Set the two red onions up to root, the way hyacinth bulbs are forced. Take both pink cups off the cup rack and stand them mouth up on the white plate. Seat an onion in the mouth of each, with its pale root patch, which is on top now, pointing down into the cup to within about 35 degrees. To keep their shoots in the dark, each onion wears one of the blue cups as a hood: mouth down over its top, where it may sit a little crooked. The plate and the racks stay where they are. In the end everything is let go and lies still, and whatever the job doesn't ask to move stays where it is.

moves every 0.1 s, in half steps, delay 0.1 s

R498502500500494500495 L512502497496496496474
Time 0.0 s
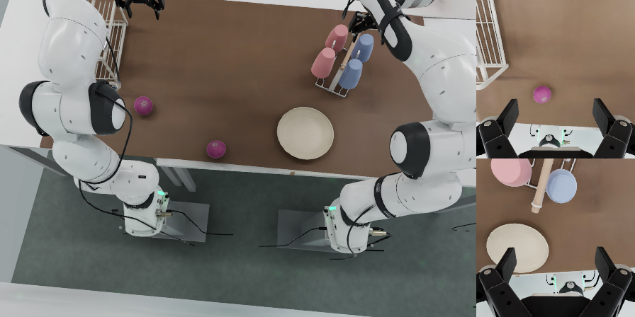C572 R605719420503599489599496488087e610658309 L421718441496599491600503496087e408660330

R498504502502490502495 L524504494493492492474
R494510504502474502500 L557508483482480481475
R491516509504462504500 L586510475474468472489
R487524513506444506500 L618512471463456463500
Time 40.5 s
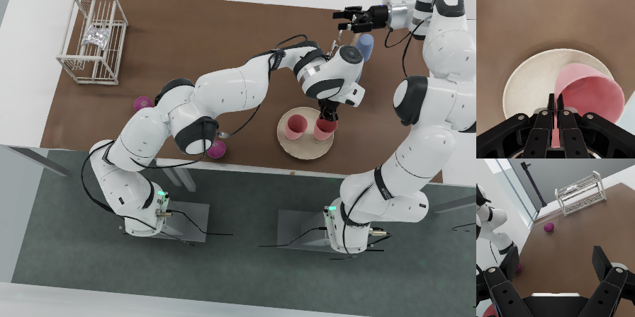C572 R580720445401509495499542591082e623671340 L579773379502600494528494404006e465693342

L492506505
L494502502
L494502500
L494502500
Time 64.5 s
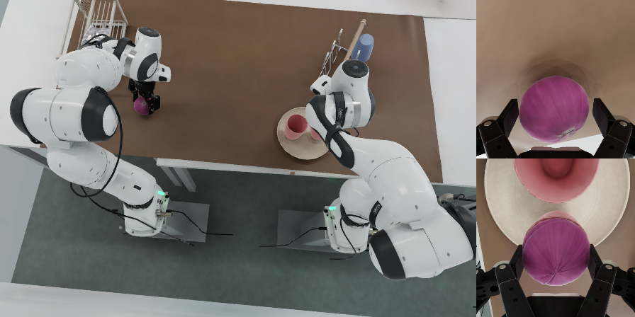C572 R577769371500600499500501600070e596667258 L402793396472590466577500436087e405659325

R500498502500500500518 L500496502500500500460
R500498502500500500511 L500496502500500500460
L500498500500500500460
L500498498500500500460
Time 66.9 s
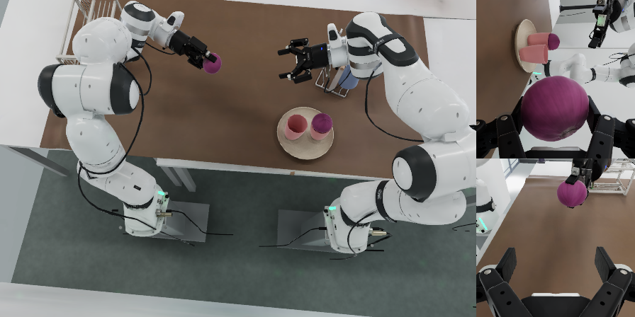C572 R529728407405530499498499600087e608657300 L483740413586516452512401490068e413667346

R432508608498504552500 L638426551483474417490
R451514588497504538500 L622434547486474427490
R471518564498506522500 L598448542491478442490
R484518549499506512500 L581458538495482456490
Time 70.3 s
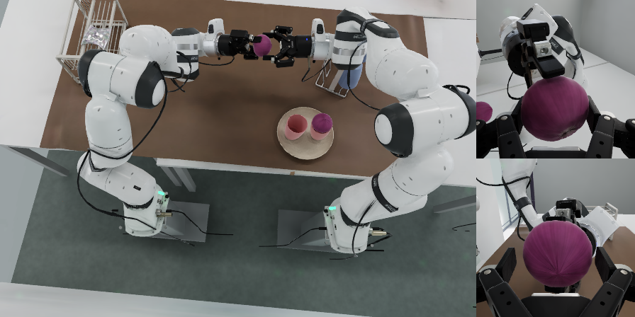C572 R517727424400500500500500600087e605662325 L523726422587462469460408501068e426677359

R500500498500500500460
R500500500500500500460
R496500494500498500460
R496500494500498500460
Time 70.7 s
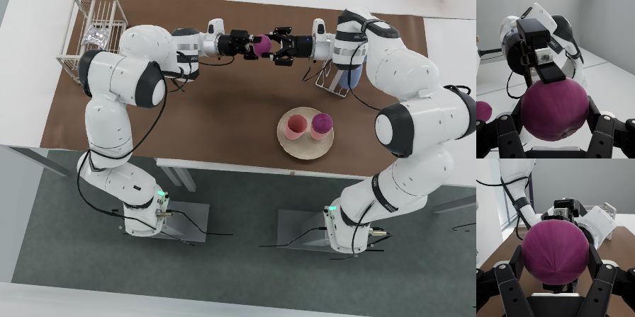C572 R518727424400500501501500600070e605662325 L523726422587462469460408501068e426677359

R496500494500498500460
R496500494500498500460
R496500494
R496500494
R496500494
R496500494
R496500494
R496500494
R496500494
R496500494
R496500494
R496500494
R496500494
R496500496
R496500496
R496500496
R496500496
R496500496
R496500496
R496500496 L500500500500498500519
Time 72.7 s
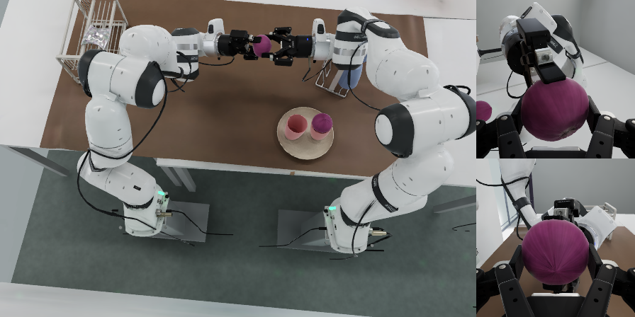C572 R518727424400500501501500600070e605662325 L523726422587462468460408501068e426677359

R496500496 L500502502500498500519
R496500496 L500502502500498500519
L500502502500498500515
R511502511 L494504502
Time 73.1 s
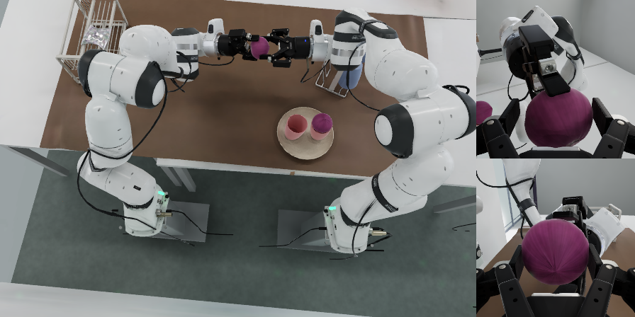C572 R516727422400500499499500600070e604662325 L523726422587462469460408501084e426677359

R522502520 L486506503
R522502520 L463514511
R518502519 L441522515
R516506503501502492490 L408520509
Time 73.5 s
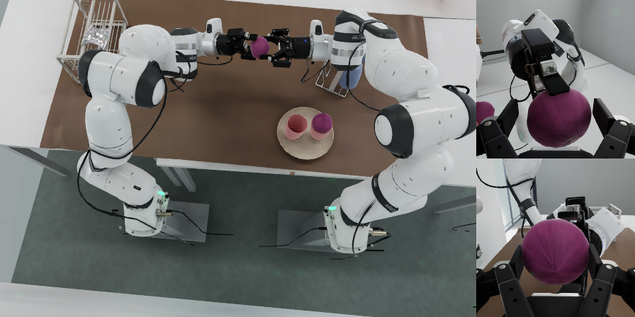C572 R516727422400500499499500600070e605662324 L521727424588463470461408500087e425677360

R513510489501500486490 L384514501
R525522462501500464490 L378498483
R537530439500502448490 L383484471
R555536413500502430490 L411476461
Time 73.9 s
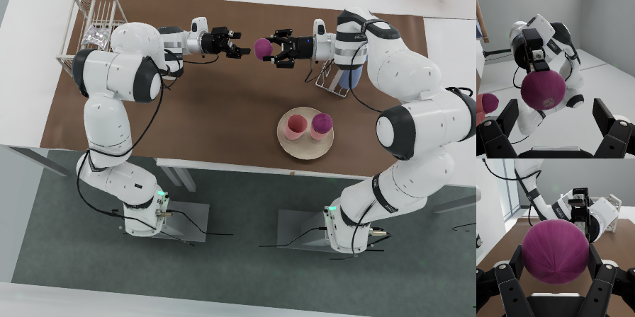C572 R520731421401510499499499600070e605661321 L506729427588463470461408501087e421678362

R564536393500504418490 L436470455
R567538380501504412490 L464474457
R566542374503504411490 L481480461
R567546376503504411490 L487486465
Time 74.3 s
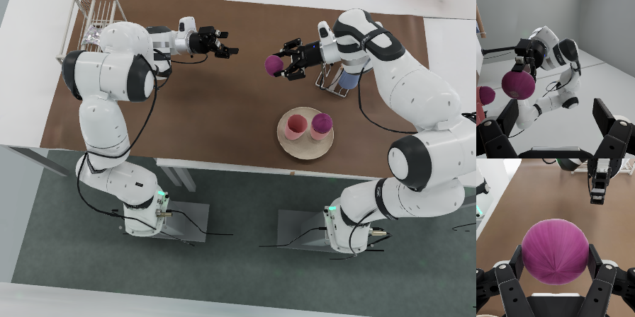C572 R530737408414551498498500600070e607657302 L498727426588462470461408501087e417676360

R571552380503504411490 L490492471
R573554384503504411490 L490492477
R576556390505504411490 L491494485
R576554398505504413490 L493496492
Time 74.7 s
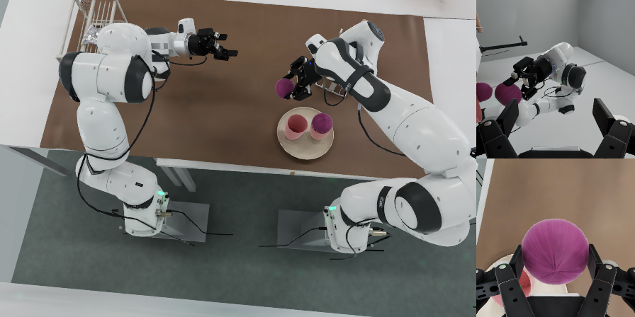C572 R541745390448585498497501600070e607658280 L497726422587462469461408501087e417674358

R574554400503502415490 L496498498
R565554413502502430490
R555554429502502444490
R539556455501502464490 L504502502
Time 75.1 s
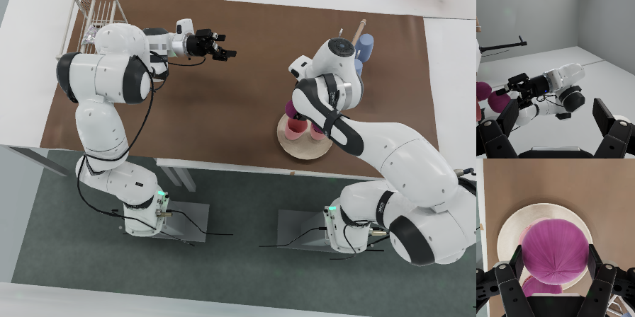C572 R551753376488599500498499600070e604662268 L496725422587462469460408500087e416673357

R526558474498500478490
R515556489499500490490
R506552500 L500502504
R498544504 L500502504
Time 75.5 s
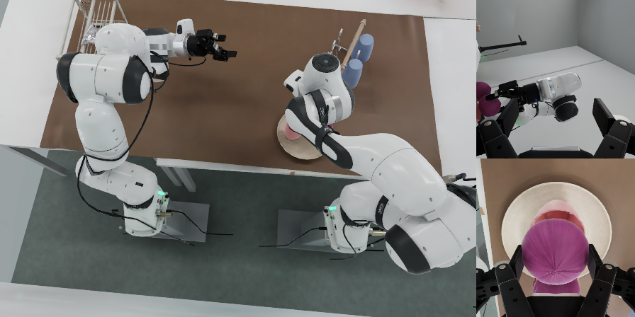C572 R555761371500600500499500600070e602663265 L496725421587462469460408500087e416673357

R492538505 L500502504
R486530505 L502502504
R484524505
R482516505
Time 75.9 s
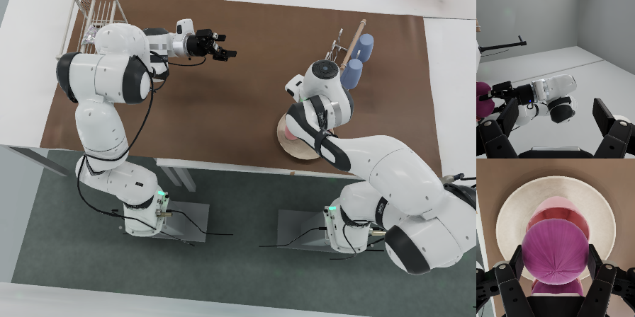C572 R557766370501600502500498600070e602663265 L496725421587462469460408500087e416673357

R480512506
R480510506 L502502504
R480510506 L502502504
R480510506 L502502504
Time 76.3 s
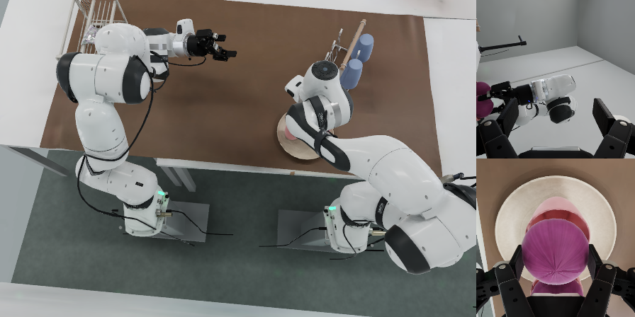C572 R557767371501600502499498600070e602663265 L496725421587462469460408500087e416673357

R482510503 L502502504
R486506503
R488500503
R492498501
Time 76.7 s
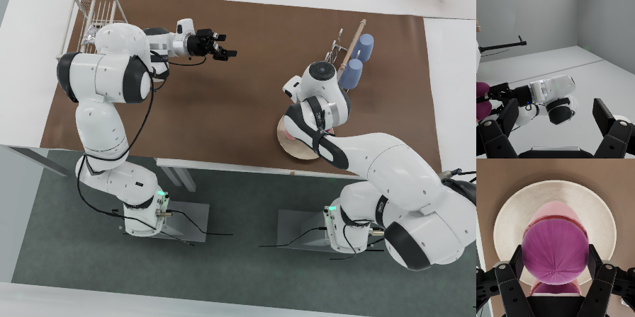C572 R556768371501600501499499600070e601662267 L496725422587462469460408500087e416673358

R496498500
hold
hold
hold
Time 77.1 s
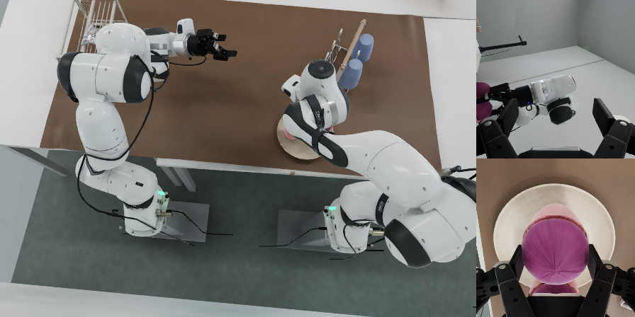C572 R555768371500600501499499600070e601662268 L496726422587462469460408500087e416674358

R502498498500500500514
R502496498500500500513
R502496498500500500513
R502496498500500500507
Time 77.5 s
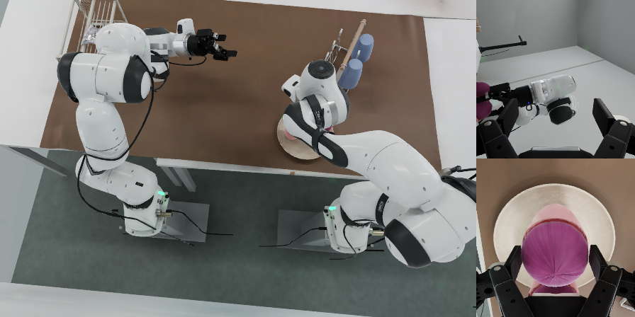C572 R555768371500600501499499600076e601662268 L496726422587462469460408500087e416674358

R502488498
R502480498
R502450498
R504424498
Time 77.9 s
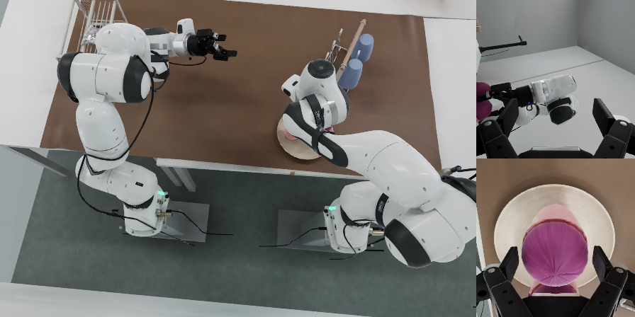C572 R554767371500600500499500600083e601662268 L496726422587462469460408500087e416674358

R517400511
R534386523504500500500
R566396551504500502500
R590412573504500506500
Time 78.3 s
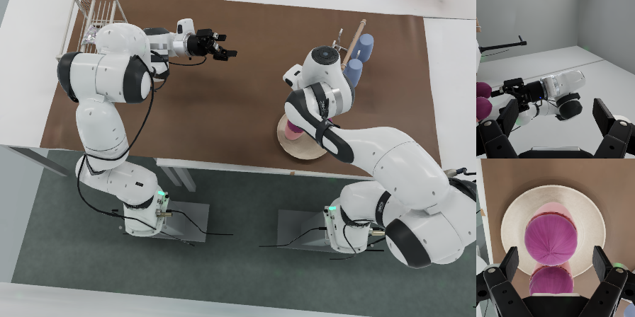C572 R554756374499600499500501600083e602662268 L496726422587462469460408500087e416674358

R616434599503498508500
R630450616503496510500
R630460626501494510500
R625468635499494512500
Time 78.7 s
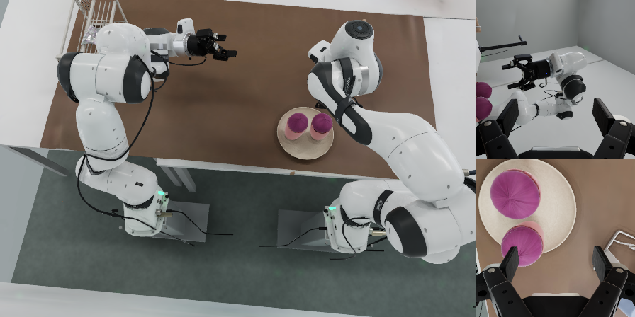C572 R571744388494600503503497600083e603661272 L496726422587462469460408500087e416674358

R621470641497492512500
R620472643497492512500
R622470645497492510500
R622470643497492510500
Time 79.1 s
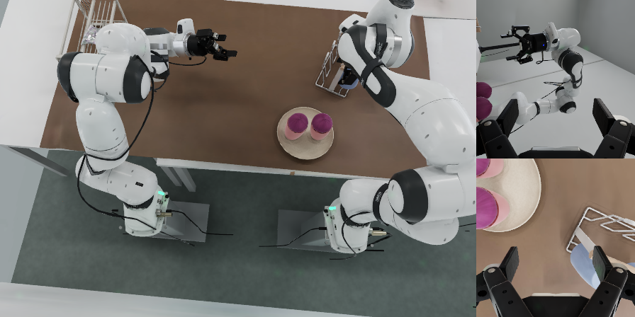C572 R590740408487599504504497600083e606658287 L496726422587462469460408500087e416674358

R622466643499492510500
R621464641499492510500
R619468639499492512500
R615470637499492512500
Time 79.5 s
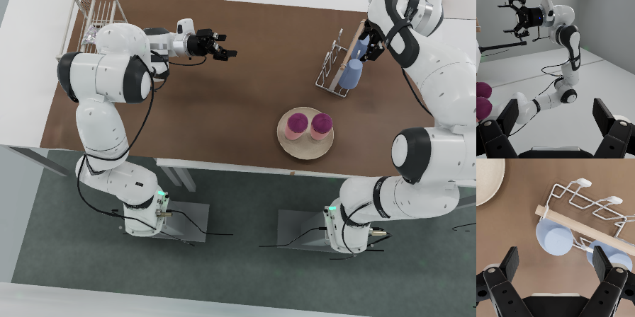C572 R609735428481598504504497600083e610658307 L496726422587462469460408500087e416674358

R600490629499494514500
R588508619499494518500
R568538601501492518500
R555560584501492518500
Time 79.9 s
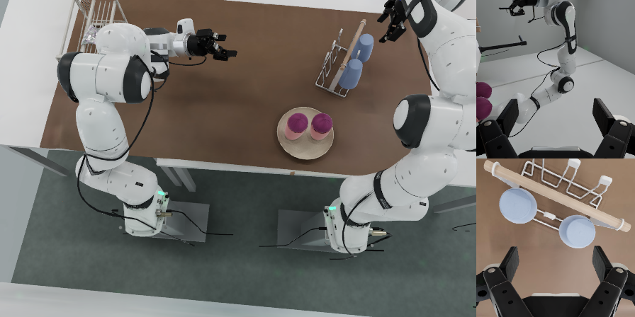C572 R626735446476597504505497600083e616663325 L496726422587462469460408500087e416674358

R531578560501492516500
R513586543503494514500
R496580528505494510500
R484572521507494508500
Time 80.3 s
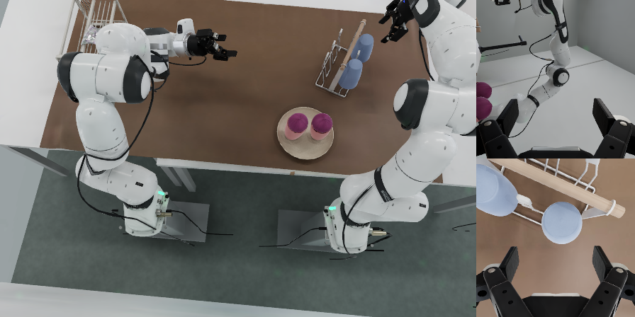C572 R633748454470595502504500600083e621669337 L496726422587462469460408500087e416674358

R475558512508494505500
R468546506508494505500
R464540503508496503500
R462536501506496504500
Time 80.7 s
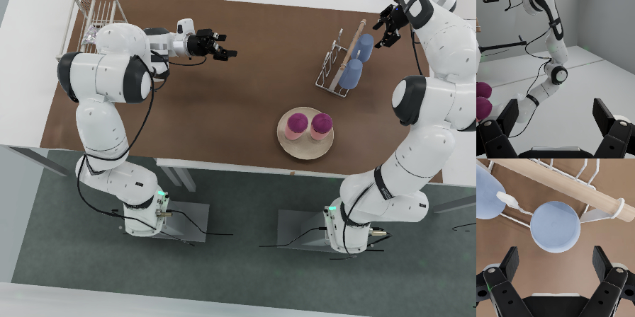C572 R631758456468595502504499600083e622671341 L496726422587462469460408500087e416674358

R464534501506496504500
R468532501506496502500
R474524502506496502500
R478518502506496502500
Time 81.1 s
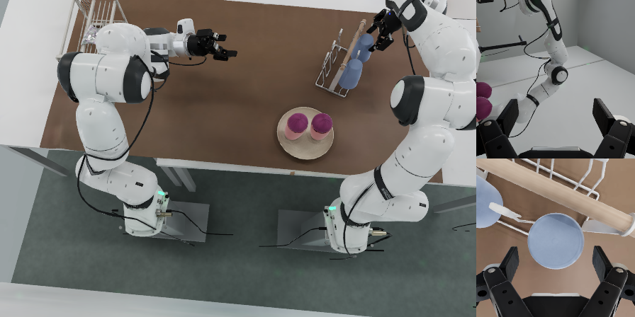C572 R628763456468595502503499600083e621671341 L496726422587462469460408500087e416674358

R484508503506496502500
R486504503506498504500
R488500503506498504500
R490500503506498502500
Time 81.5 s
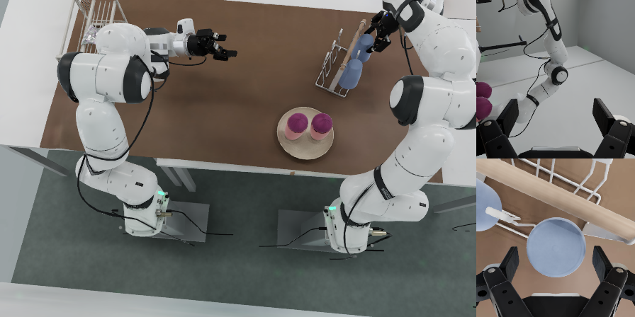C572 R627765456468595501503500600083e621672342 L496725422587462469460408500087e416674358

R490500503506496502500
R490500503506496502500
R490500501506496502500
R494500498
R496498494
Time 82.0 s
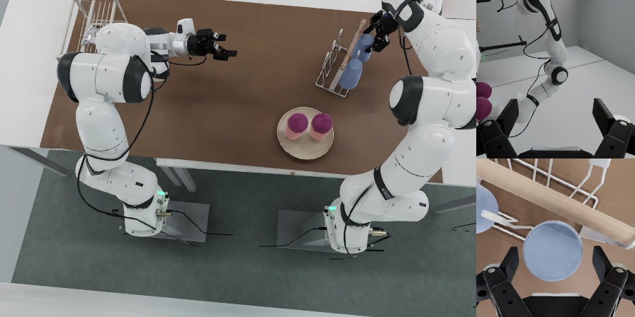C572 R626765457467594503503498600083e621672342 L496725422587462469460408500087e416674358

R500494494
R500492494
R500492494
R502494494
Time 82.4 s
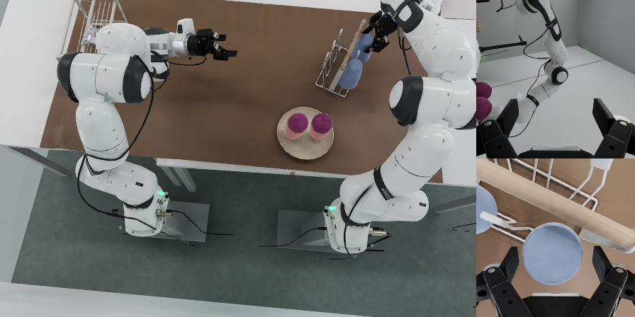C572 R625766457467594504502497600083e620671342 L496725422587462469460408500087e416674358

R502496496
hold
hold
hold
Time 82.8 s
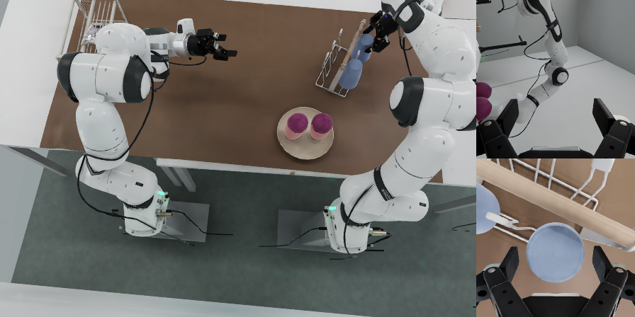C572 R625765456467594504502496600083e620671341 L496725422587462469460408500087e416674358

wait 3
R500500502500500500460
R500500502500500500460
R500500502500500500460
R500500502500500500460
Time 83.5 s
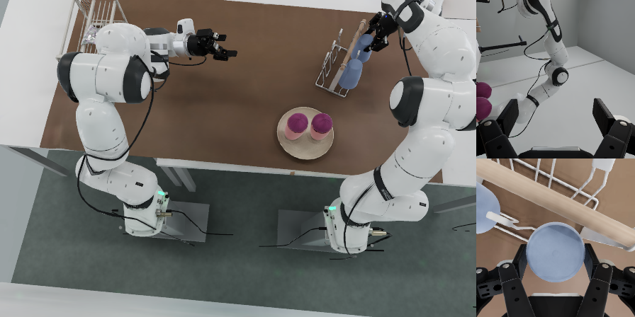C572 R625765456467594504502496600065e620671341 L496725422587462469460408501087e416674358

R500500502500500500460
R500500502500500500460
R500490500
R500480500
R498446498
R498414496
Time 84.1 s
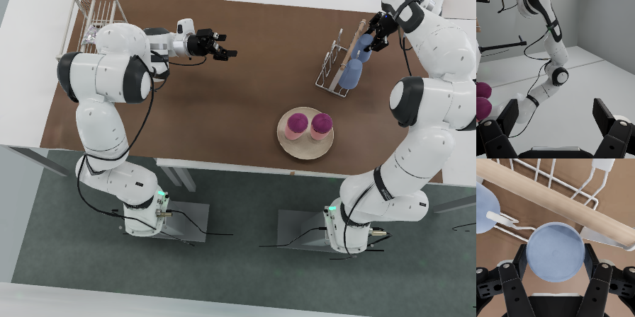C572 R625764456467594504502496600065e620670340 L496725422587462469460408501087e416674358

R495376492
R497352488
R499338486
R501334488494504498490
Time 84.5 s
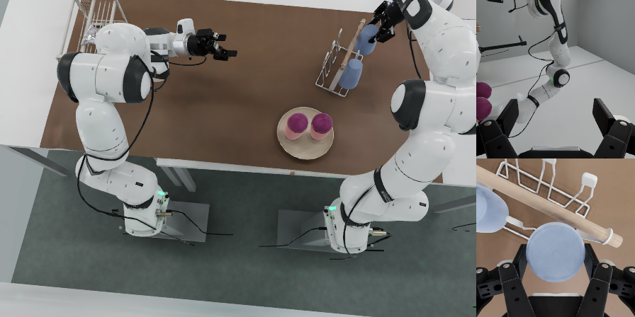C572 R624748456466594506500494600065e619668337 L496725422587462469460408501087e416674358

R499338486494506498490
R497346486494506496490
R481380463494506498490
R463412441492506499490
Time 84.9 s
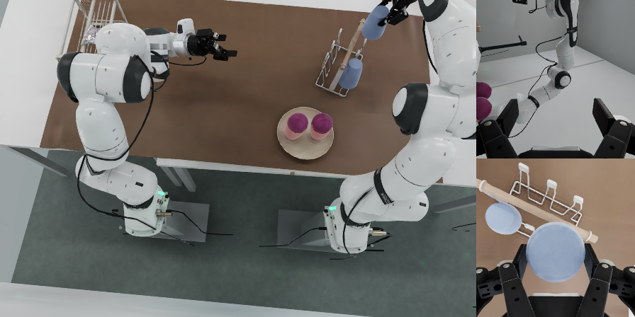C572 R622724454465593506500493600065e618666333 L496725422587462469460408501087e416674358

R432456403492506499490
R404488373492506501490
R383512345492506503490
R376522331494506502490
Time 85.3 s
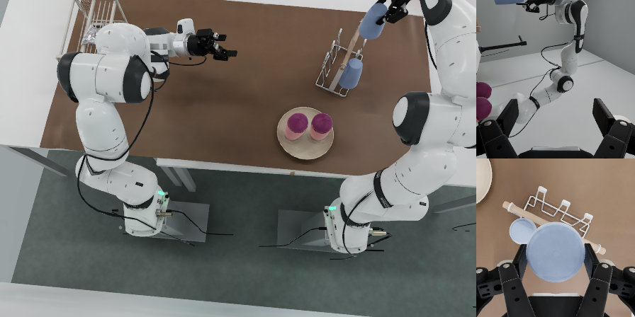C572 R615715446464593504499495600065e616663326 L496725422587462469460408501087e416674358

R378528325496508502490
R380530325496510502490
R382530329498510502490
R385530333498510502490
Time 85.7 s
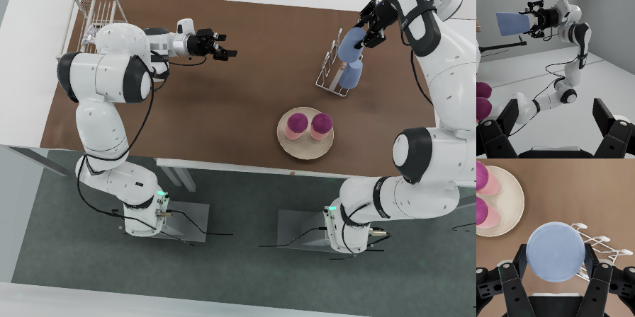C572 R593718421461592501498498600065e610657301 L496725422587462469460408500087e416674358

R387534338500510502490
R391538342500510500490
R394548346500510500490
R396554350500510500490
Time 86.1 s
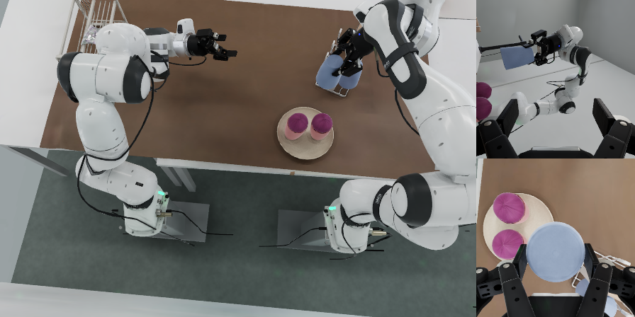C572 R574722397458591499497500600065e607659279 L496725422587462469460408500087e416674358

R407560365502512500490
R418560378502512500490
R443550408502510498490
R463536435504510498490
